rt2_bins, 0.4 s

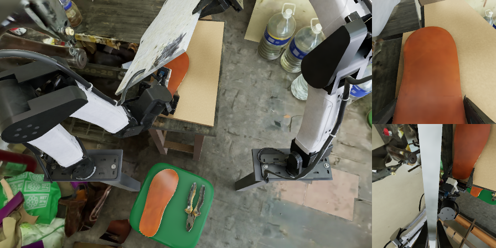R 318 -24 280, -16 72 -68, -33 -68 -65, 9. L 255 83 19, 80 -23 -56, -35 -93 -11, 81. Camera -117 2 716, 34 1 -94, 0 -100 -1

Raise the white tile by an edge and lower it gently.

0 128 128 128 128 128 128 255 128 126 127 127 129 127 0
